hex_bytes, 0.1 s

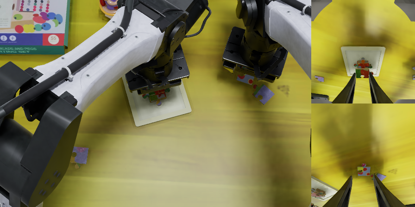R 156 826 327, 0 100 -1, 94 -1 -34, 45. L -13 805 294, 0 100 -1, 96 1 27, 28. Camera 853, -1 95 31, 100 2 0

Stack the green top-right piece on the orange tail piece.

8017FD81F8008008007F67FA80481A8017FF807C04
